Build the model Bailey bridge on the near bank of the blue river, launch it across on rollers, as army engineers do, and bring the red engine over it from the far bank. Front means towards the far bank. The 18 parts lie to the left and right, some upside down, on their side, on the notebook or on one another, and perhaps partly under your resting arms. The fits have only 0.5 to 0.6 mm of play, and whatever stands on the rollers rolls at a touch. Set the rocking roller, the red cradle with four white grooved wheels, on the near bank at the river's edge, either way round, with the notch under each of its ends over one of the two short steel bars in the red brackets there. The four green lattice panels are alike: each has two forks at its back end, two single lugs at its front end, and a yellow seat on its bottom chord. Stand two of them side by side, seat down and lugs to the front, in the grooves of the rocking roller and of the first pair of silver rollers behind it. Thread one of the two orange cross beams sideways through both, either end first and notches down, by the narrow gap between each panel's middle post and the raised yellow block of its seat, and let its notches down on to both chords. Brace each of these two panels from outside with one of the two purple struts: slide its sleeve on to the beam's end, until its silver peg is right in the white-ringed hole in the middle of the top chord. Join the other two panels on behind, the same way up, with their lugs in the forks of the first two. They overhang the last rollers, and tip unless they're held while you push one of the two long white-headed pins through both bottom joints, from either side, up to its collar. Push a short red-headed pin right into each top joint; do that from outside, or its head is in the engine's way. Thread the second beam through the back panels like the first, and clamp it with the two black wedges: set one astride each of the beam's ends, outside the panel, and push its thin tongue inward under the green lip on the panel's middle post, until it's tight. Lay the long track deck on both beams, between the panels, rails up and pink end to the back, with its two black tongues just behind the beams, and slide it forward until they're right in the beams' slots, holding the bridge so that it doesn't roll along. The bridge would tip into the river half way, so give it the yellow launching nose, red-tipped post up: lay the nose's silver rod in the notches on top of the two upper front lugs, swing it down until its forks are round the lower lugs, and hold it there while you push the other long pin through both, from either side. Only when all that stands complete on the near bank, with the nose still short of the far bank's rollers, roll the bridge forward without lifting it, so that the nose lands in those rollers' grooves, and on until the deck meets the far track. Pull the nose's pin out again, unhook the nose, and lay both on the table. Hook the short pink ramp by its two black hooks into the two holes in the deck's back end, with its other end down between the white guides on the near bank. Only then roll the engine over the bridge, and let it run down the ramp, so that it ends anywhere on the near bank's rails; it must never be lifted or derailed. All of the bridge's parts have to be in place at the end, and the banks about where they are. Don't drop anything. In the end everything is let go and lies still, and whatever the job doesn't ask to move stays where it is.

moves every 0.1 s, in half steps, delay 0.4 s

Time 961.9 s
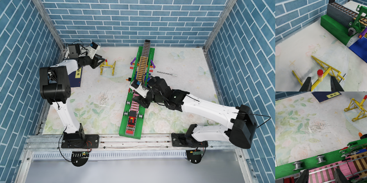C560 R500676341428561533542500591040 L449689417569545557566494425031

R521432484
R524430482499502498500
R521446484
R515460487497500497500
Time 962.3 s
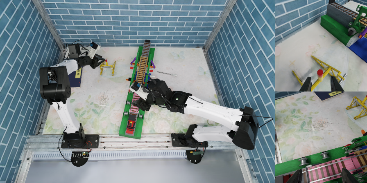C560 R501673337429562533542501591059 L449689417569545557566494425031

R509480492
R507494496
R504496499
R503494500
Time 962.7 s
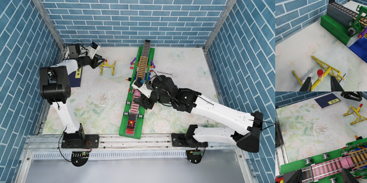C560 R503661335427559534542501591059 L449689417569545557566494425031

R501492502
R501490502
R498490501
R498496501
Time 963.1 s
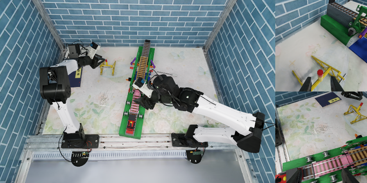C560 R504661334428561533542501591059 L449689417569545557566494425031

hold
R500506500
R498506501
R498504501
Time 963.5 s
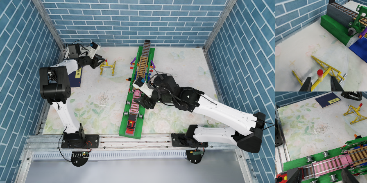C560 R504659334428561533542501591059 L449689417569545557566494425031

R498504501
hold
hold
hold
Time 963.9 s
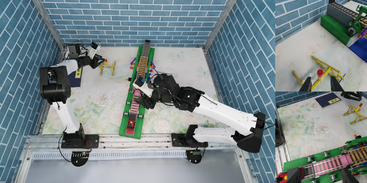C560 R504659334428561533542501591059 L449689417569545557566494425031

hold
hold
hold
hold
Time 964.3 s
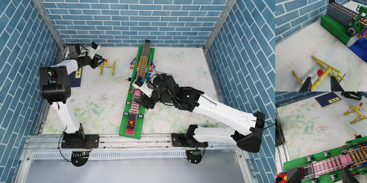C560 R504660334428561533542501591059 L449689417569545557566494425031

hold
hold
hold
hold
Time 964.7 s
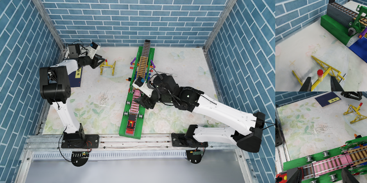C560 R504660334428561533542501591059 L449689417569545557566494425031

hold
hold
hold
hold
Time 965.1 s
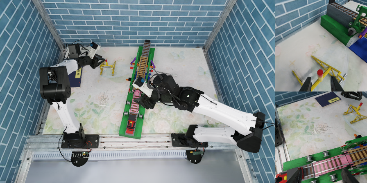C560 R504660334428561533542501591059 L449689417569545557566494425031

done
